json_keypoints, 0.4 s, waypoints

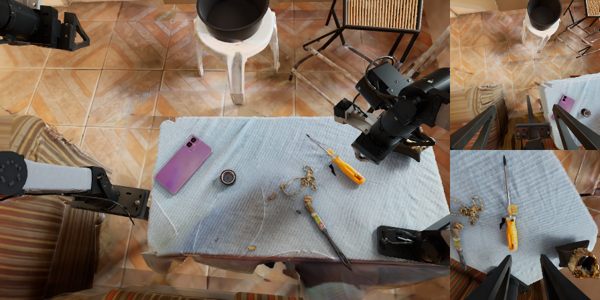R 195 -246 89, 2 0 -100, 79 -61 1, 46. L 276 436 304, 47 -3 -88, -4 -100 1, 92. Camera -84 -1 715, 35 14 -93, 16 -98 -9
{"right": {"points": [193.1, -245.7, 208.8, 168.6, -225.7, 88.4, 221.2, -265.9, 89.3]}, "left": {"points": [219.8, 439.2, 410.4, 273.9, 380.1, 305.0, 278.3, 492.0, 304.0]}}

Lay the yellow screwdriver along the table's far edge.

{"right": {"points": [186.7, -230.7, 196.5, 163.4, -210.9, 75.8, 215.3, -252.1, 77.3]}, "left": {"points": [219.7, 439.2, 410.5, 273.8, 380.0, 305.0, 278.2, 491.9, 304.0]}}
